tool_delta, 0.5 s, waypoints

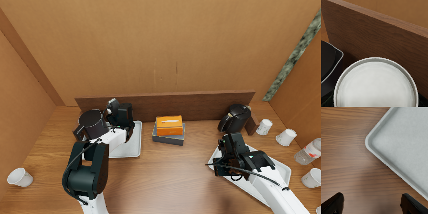R 253 667 268, 0 95 32, 100 -1 3, 54. L -268 620 562, -61 27 75, 76 -8 65, 59. Camera 820, -1 73 69, 100 2 0

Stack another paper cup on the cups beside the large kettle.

R500500500500500500499 L487493508503499503489
